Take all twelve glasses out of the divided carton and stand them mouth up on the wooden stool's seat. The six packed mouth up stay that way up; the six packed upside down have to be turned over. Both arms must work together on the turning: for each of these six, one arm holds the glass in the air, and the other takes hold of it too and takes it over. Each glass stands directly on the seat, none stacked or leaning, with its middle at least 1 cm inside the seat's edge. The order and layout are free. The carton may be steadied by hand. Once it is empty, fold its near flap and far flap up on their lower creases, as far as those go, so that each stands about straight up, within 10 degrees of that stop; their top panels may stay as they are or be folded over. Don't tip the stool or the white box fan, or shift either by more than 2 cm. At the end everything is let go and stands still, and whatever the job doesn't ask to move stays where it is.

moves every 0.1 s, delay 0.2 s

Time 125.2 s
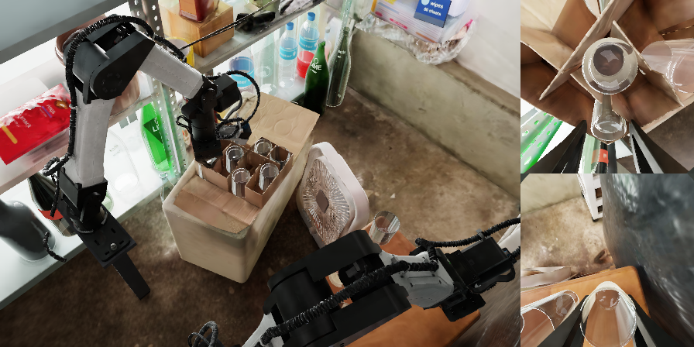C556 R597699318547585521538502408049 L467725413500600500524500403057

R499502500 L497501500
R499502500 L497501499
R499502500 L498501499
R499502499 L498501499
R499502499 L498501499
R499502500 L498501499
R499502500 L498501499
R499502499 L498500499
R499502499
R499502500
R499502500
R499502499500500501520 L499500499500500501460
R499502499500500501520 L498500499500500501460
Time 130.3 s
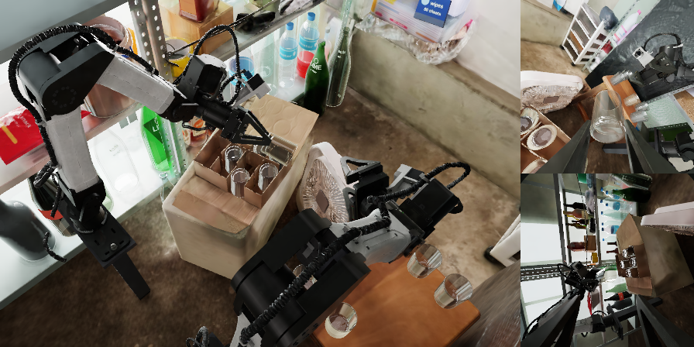C556 R541671368460531586516595473075 L508680392590528466494431428045

R479489517514492511500 L515451492506506474490
R480490515512492510500 L511457490506506477490
R485490511510493507500 L507463490507506480490
R487489509509493505500 L505466492508506483490
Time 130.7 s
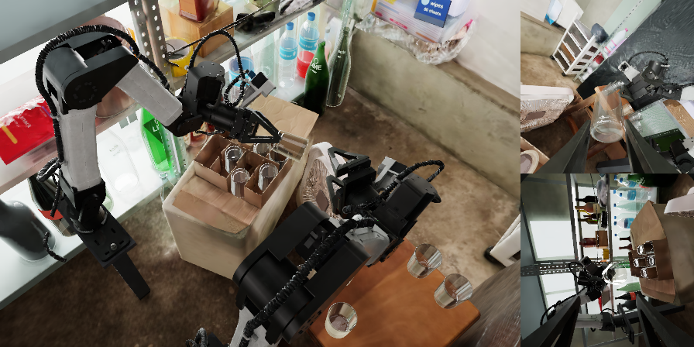C556 R536671373454517587505599484075 L513676391593514465485429431045

R488490507508493504500 L503469494508506485490
R486495506506493504500 L502471493508506487490
R485498505505493505500 L502473493508506488490
R484498505505494505500 L501475493508506488490
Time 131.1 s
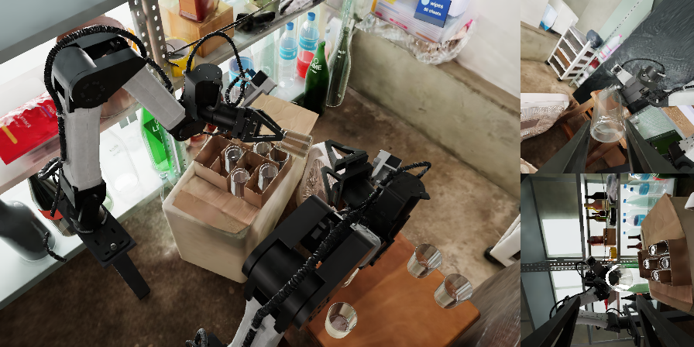C556 R534669377451507587501600492075 L514674390593508465481429432045

R485499505505494504500 L501476494508505489490
R487499503504495503500 L502479496508504490490
R491498501503495501500 L502483499506502493490
R493499499501496501500 L503487501505501494490
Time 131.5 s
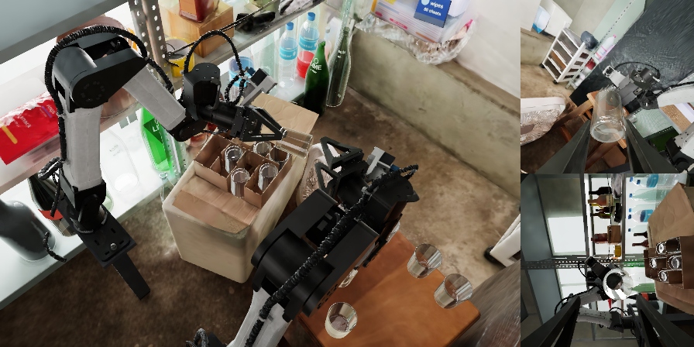C556 R531668379449502586496600496075 L514671389592505462475431432045

R493502499500496501500 L502491502504499496490
R493504500500497501500 L501495502502499498490
R494504500500497500500 L501498502
R494504500500497500500
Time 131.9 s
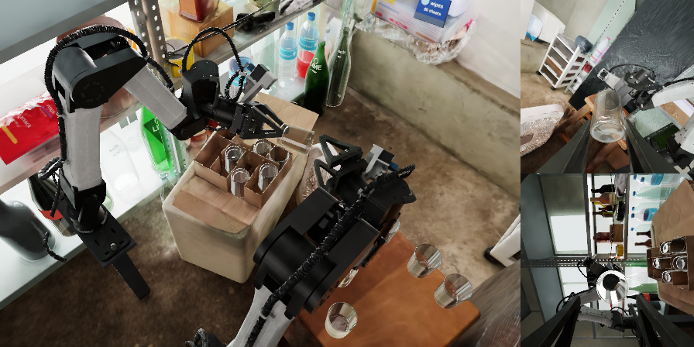C556 R531667379448500585496600498075 L514667388592501460470436429045

R495504499
R497503500
R499502500
hold
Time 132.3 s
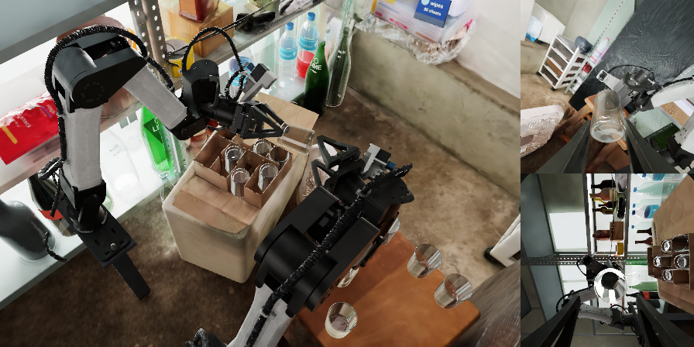C556 R529668379446499584496600498075 L514667388592501460470436429045

hold
hold
R495501507
R489501515
R485502521
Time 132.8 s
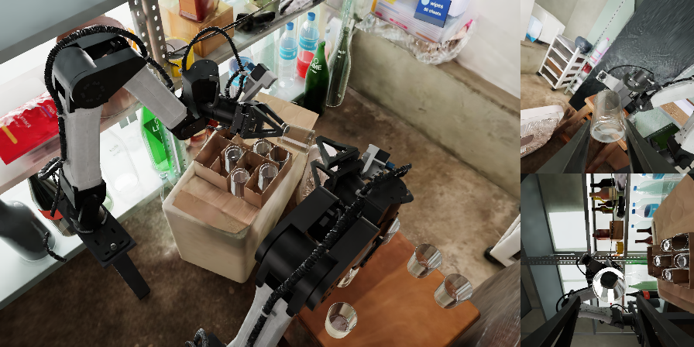C556 R529668379445499584496600498075 L515667388592501460470436429045

R486500525
R494498524501504499500
R500495522501505499500
R506493517502506499500
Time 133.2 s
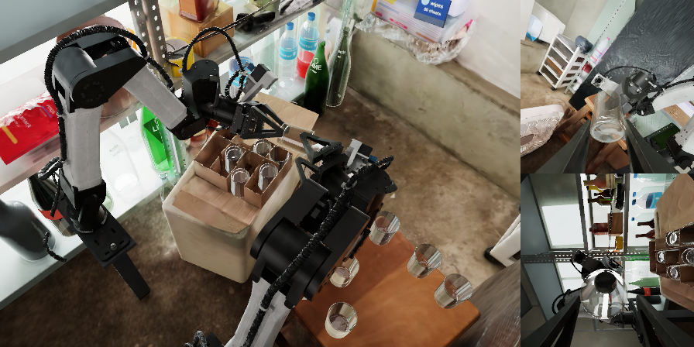C556 R521670383441500581495600496075 L515667388592501460470436429045

R509493512502506499500
R510494509501505499500
R510493508501504499500
R509493507502504499500
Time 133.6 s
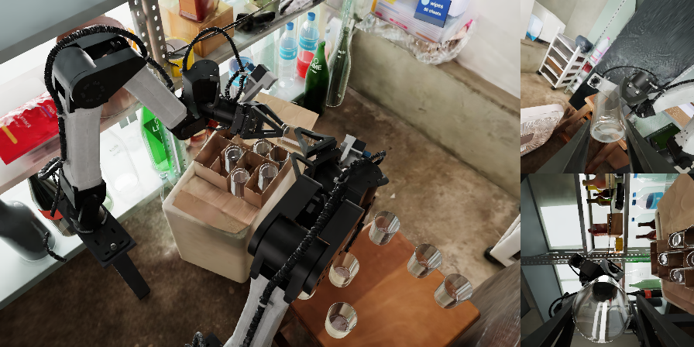C556 R519671386442500582495600496075 L515667388592501460470436429045

R509493507502504499500
R507495506501503499460
R505496504500502499460
R503498502500501500460
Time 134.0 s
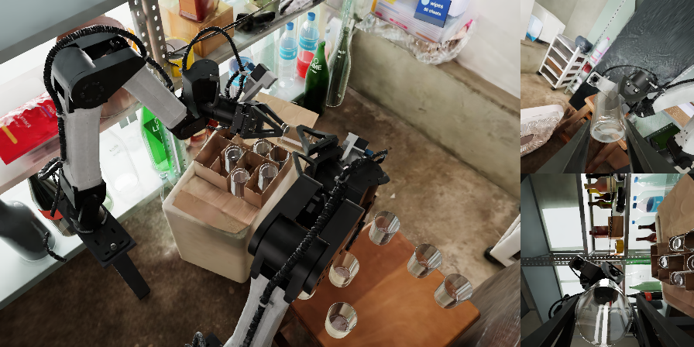C556 R521670387444500583496600497066 L515667388592501460470436429045

R502500501499501500460
R502501501499501500460
R502501501499501500460
hold
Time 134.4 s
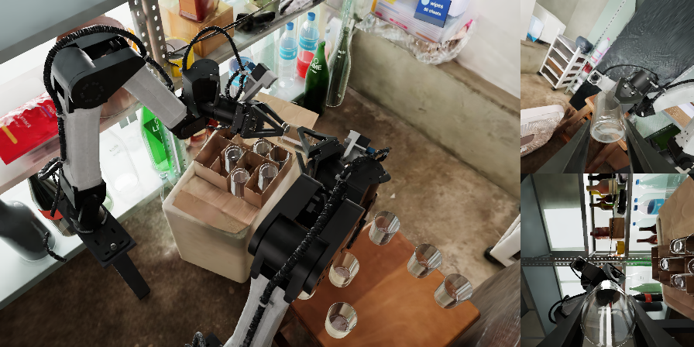C556 R521669388444500583496600498051 L515667389592501460470436429045

hold
L499501498500501500516
L499501499500501500516
L499501499501500500514
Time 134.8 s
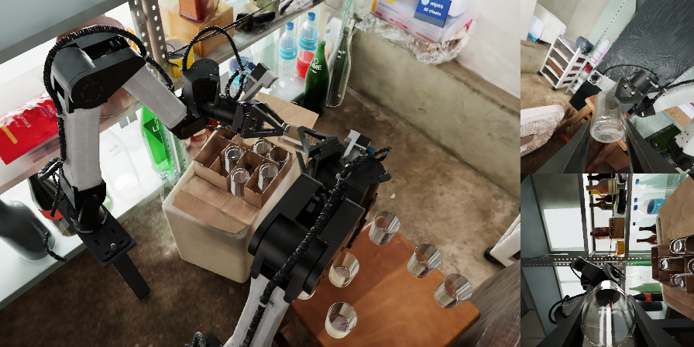C556 R521669388444500583496600498051 L515667389592501461471436429045

R498497498
R497495497503498498490
R497495498503498499490
R510496490501499498490 L489502504
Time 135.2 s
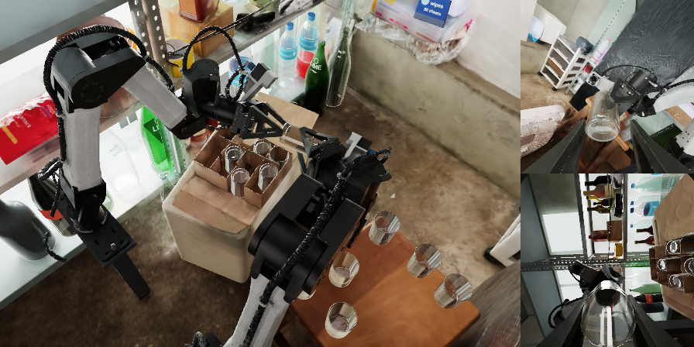C556 R522670389446501584495600495051 L515667389592501461470437429059

R523496483500500497490 L478503509500500503500
R523497484500500497490 L479504508500501503500
R526496476495502493490 L479510510502501509500
R520493471492501489490 L483521508502501516500
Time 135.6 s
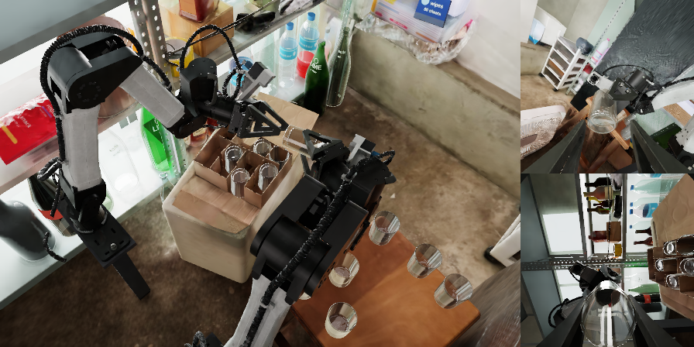C556 R526671387448502585495600495051 L513666390592501461470439427059

R512490473492500489490 L486525505500502517500
R514491468490501487490 L487526508501501520500
R514500464486502487490 L486531509502501523500
R508505470487502492490 L487529507500501520500
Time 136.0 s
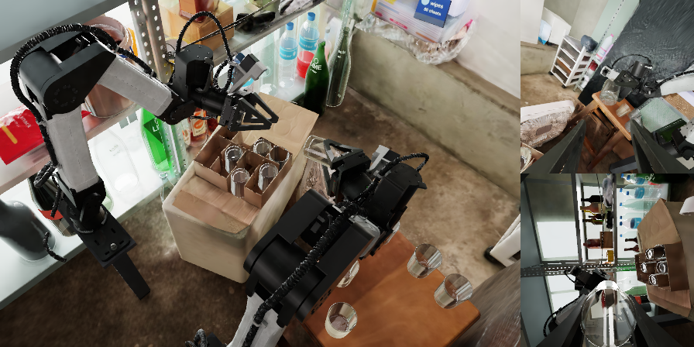C556 R535670380454513588505599488051 L509666393592511462475442422059

R510505466485503491490 L485530507501500522500
R510504463484503489490 L482534507501499524500
R506500471488502491490 L485528507500499520500
R511496467488503489490 L483528508501499521500
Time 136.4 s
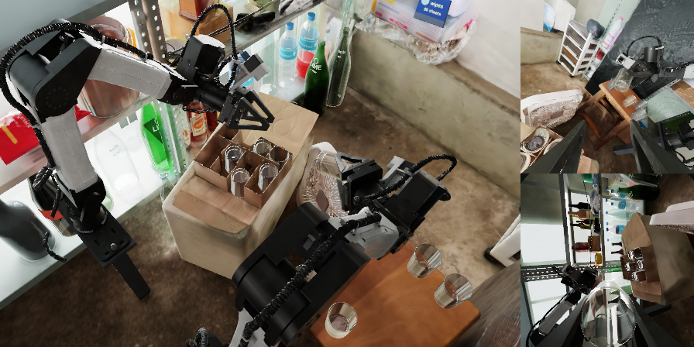C556 R541672371461530587515595474051 L507670396589527462482445419059

R512496464486504488490 L481530508501498524500
R508494472489503491490 L484526506500498520500
R512493468489504490490 L482529507500498522500
R513493466487505488490 L480534508500498525500
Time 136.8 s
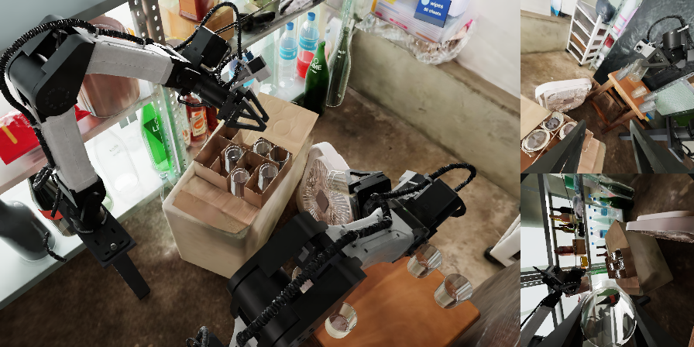C556 R547674362470547583525588459051 L505673398584543466491449414059

R510493473490503491490 L483529507499498521500
R513491469489505489490 L482532508499498522500
R515492467488505488490 L479537507499498525500
R510492473490504491490 L482533506498498522500
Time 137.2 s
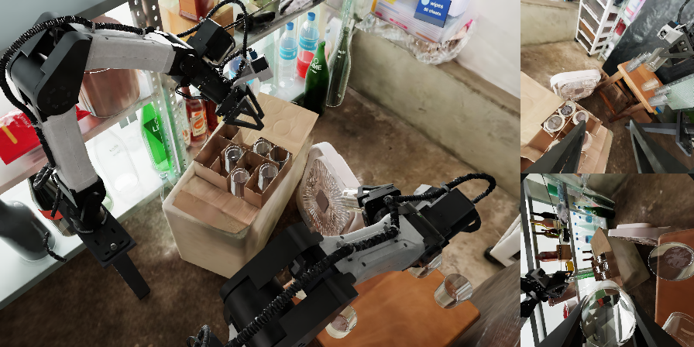C556 R553675353481560577532578447051 L502676401577556471498456410059

R514491470489505489490 L482532506499498523500
R517492468487506488490 L480533505500499525500
R512491473490505491490 L483530504498499521500
R516490470489506489490 L481532503498499523500
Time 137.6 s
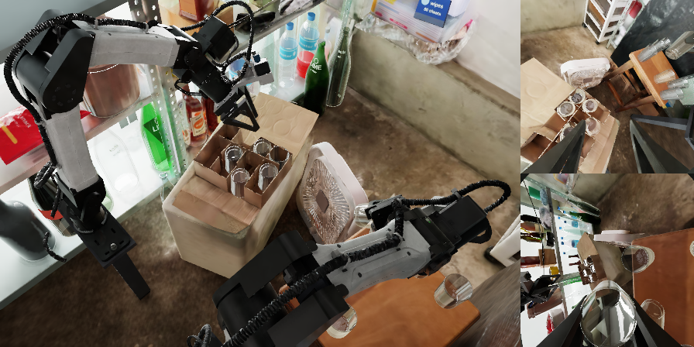C556 R558676345492571570537567435051 L499680405568569477507462408059

R517491467488506487490 L480534502499499525500
R513490474491505489490 L483530500498499522500
R516490470489506488490 L481531501499499523500
R518492467487506487490 L479532502500498525500
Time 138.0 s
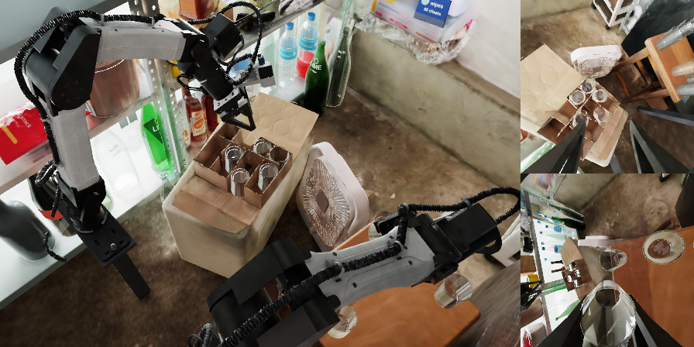C556 R564676336505580560540553425051 L496684409557580482513470405059

R514493473490505490490 L481529500498498522500
R517493469488506488490 L480531501499498524500
R519493466487507486490 L477532502500498526500
R514492472490506489490 L480529500499498522500
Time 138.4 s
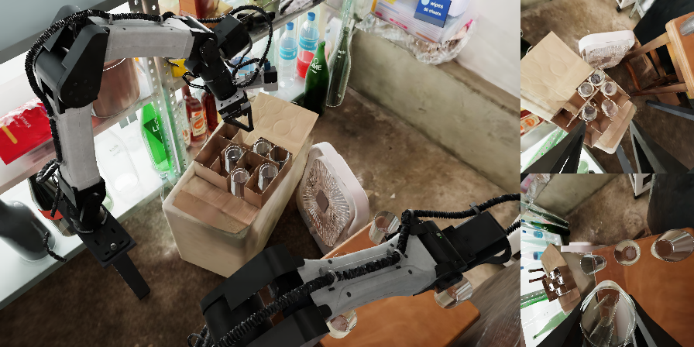C556 R570676328517585549541539417051 L494688412545589489517479404059

R517495469489507487490 L478533501499498524500
R520499466487507485490 L475535502500498526500
R517500473489506488490 L478532501499498523500
R519506472489506487490 L477535500499498523500
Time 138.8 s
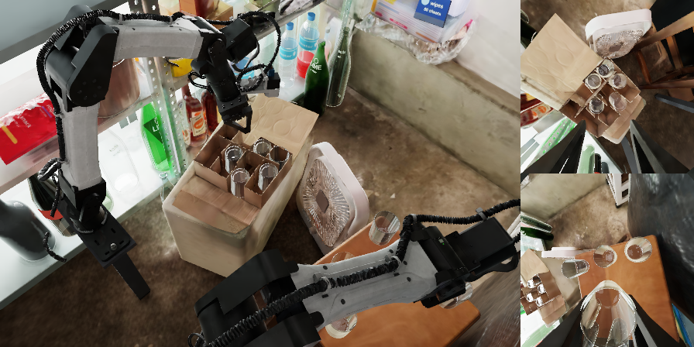C556 R575676319529588537539524411051 L492692414532595495520488403059

R521512473490506485490 L476538500500497524500
R520516473491506486490 L477538501500497523500
R516521480494505488490 L479544498499497521500
R516519490497503489490 L480544497498496517500
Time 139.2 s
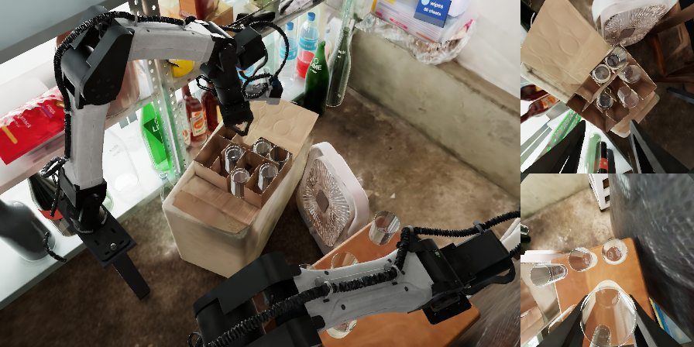C556 R578681311538589524537510408051 L490698417518598501521497402059

R513522496499502491490 L482544497497496515500
R511522498500502493490 L483543496497496513500
R510519499501502495490 L483539494496496512500
R508517499501501496490 L484537492496496510500
